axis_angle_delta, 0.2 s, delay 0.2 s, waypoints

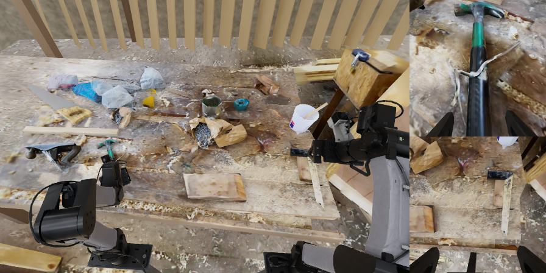R 273 -353 326, 49 1 -87, 1 -100 -1, 92. L 306 425 30, 66 40 -64, 51 -86 -1, 62. Camera -104 24 852, 62 1 -78, 5 -100 2

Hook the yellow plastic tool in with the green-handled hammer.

left position: -0.6 -0.3 -1.4; rotation: 0.70 -0.64 0.30 0.1; gripper: 6.1
